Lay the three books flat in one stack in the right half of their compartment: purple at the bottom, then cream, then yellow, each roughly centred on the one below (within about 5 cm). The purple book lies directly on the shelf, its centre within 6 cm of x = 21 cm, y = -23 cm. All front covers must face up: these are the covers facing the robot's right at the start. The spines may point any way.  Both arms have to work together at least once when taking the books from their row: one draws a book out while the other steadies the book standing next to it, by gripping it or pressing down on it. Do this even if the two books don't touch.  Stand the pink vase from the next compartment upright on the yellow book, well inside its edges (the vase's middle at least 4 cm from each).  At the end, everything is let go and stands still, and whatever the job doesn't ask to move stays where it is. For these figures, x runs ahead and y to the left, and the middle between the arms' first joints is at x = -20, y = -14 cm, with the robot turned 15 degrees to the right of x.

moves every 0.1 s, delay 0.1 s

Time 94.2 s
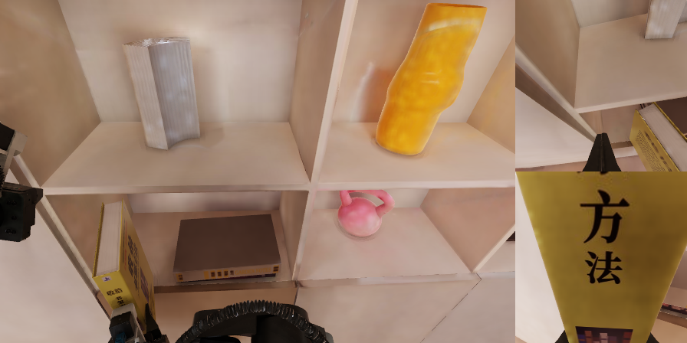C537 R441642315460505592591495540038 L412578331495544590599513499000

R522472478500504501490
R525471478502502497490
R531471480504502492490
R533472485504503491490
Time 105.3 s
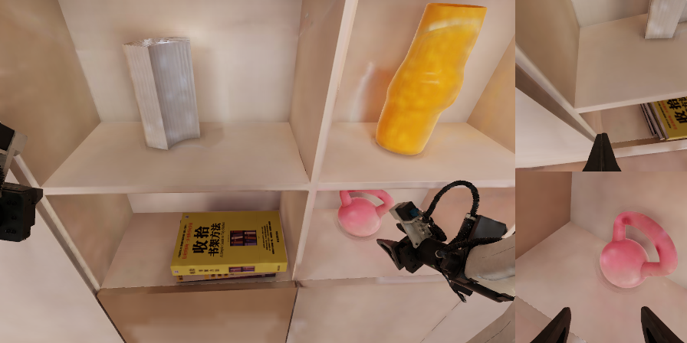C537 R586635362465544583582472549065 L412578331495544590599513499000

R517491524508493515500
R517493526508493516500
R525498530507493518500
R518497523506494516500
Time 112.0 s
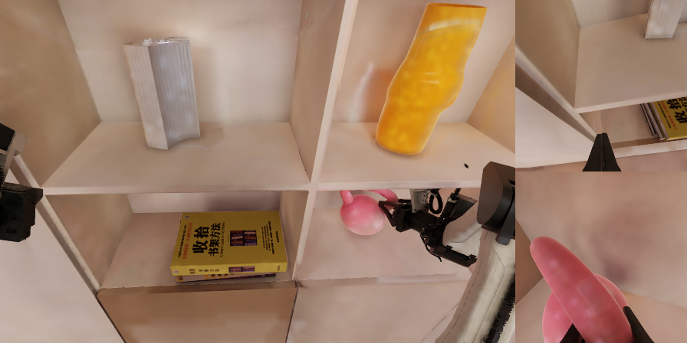C537 R592636392456523587590508543033 L412578331495544590599513499000

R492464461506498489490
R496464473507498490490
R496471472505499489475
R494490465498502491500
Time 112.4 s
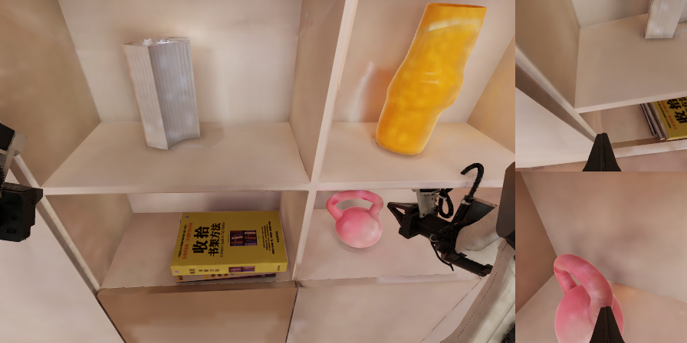C537 R589627381456523587589501545000 L412578331495544590599513499000

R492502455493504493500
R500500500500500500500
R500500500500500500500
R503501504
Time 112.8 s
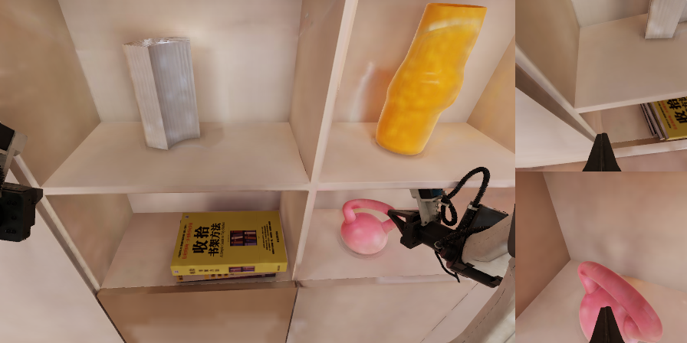C537 R585628373456527586589501545000 L412578331495544590599513499000

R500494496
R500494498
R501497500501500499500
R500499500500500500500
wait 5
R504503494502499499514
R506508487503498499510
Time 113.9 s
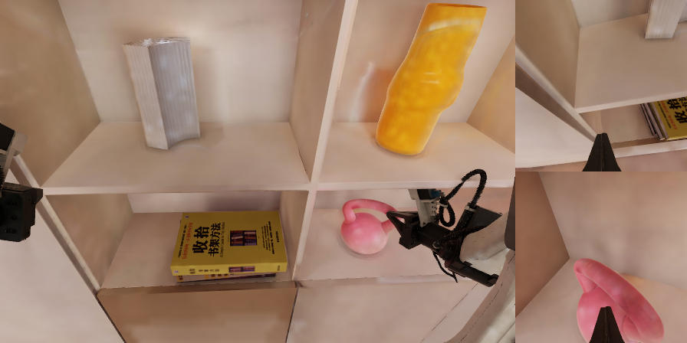C537 R585629374455527585589503546003 L412578331495544590599513499000

R513512483504499498524
R521515480505501497515
R531511487507502495526
R537506495509502493517
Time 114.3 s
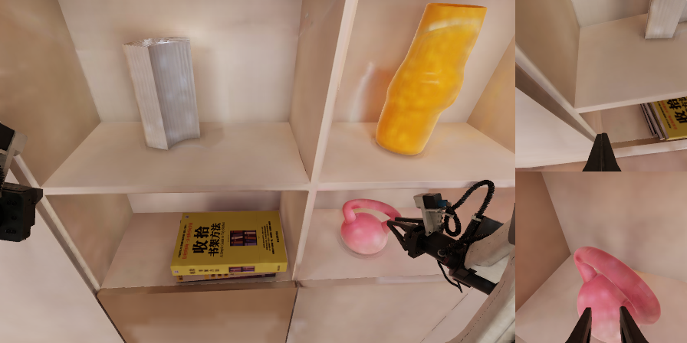C537 R589633370455526585589505546030 L412578331495544590599513499000

R537507502509502492524
R537507507509502492516
R525508517506504493512
R513510526503505495500
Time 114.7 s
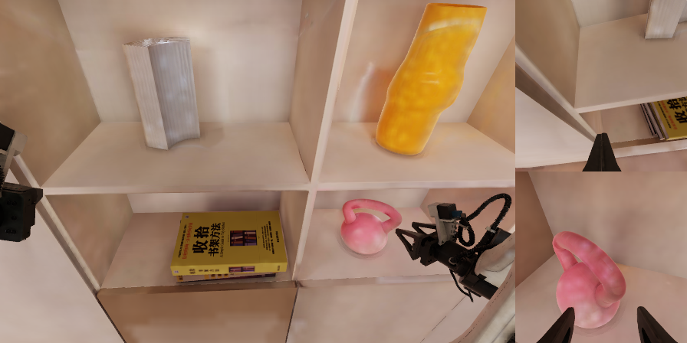C537 R599638370458523588590501543059 L412578331495544590599513499000

R502507531503505496500
R497505534502505496500
R500501524502505497500
R504499521502506497494
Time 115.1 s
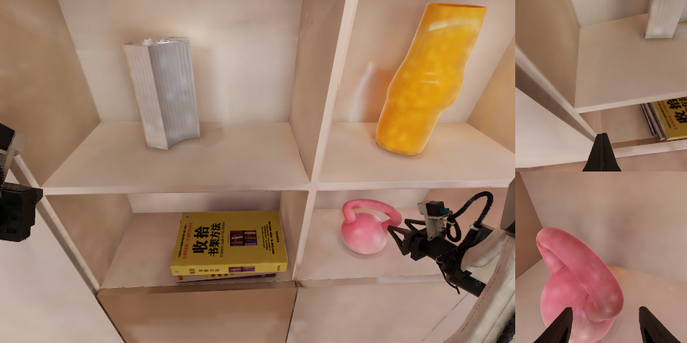C537 R596642377458523588590500543062 L412578331495544590599513499000

R505500519502506497494
R503502520502505497500
R502502516501504497500
R505500514501505497500
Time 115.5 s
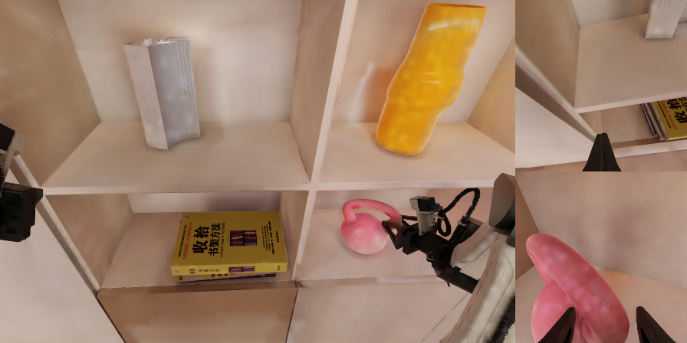C537 R594643382458523588590500543057 L412578331495544590599513499000

R507500513502505497500
R506501513502505497500
R505501508501503497500
R504499503500502498500
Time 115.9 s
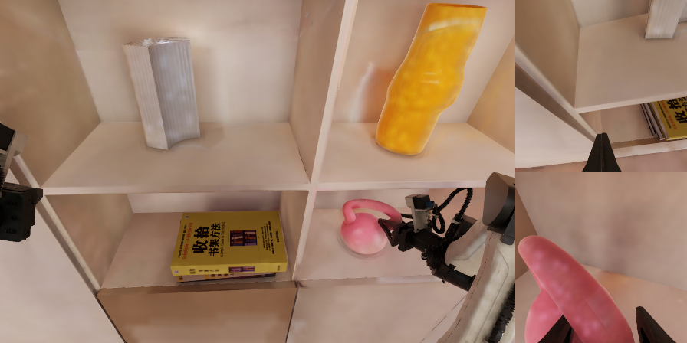C537 R593644384459523588591500542057 L412578331495544590599513499000

R505497499
R505497499
R505497499
R505497499
R506497499
R505497499
R504497500
R503497500
R503497500
R503497500
R503497500
R503497500
R503497500
R503496500
R503496501
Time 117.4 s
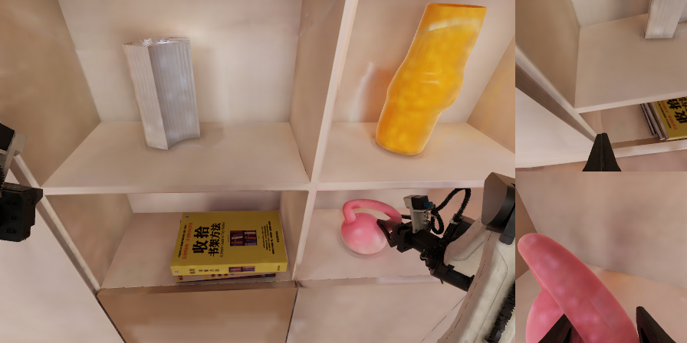C537 R593644384459523588591500542057 L412578331495544590599513499000

R503496501
R502498500
R502498500
R502498500
R502498500
R502498500
R502498500
hold
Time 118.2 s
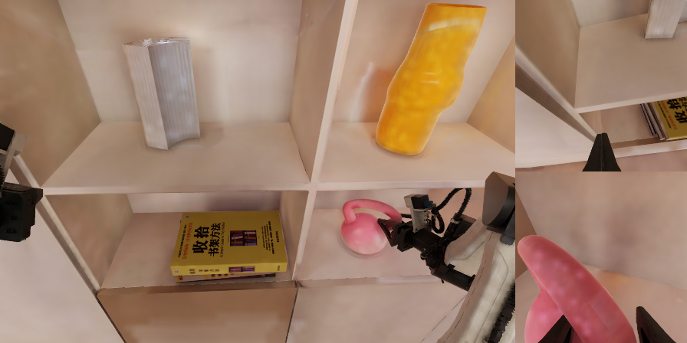C537 R593643384460523588591499542057 L412578331495544590599513499000

hold
hold
hold
R501500500500500500460
R501500500500500500460
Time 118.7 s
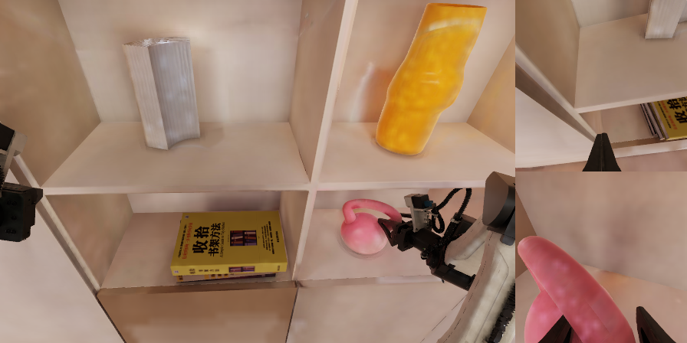C537 R593643384460523589591499542038 L412578331495544590599513499000

R501500500500500500463
R503502501500501499467
R503502501500501499467
R503502501500501499467
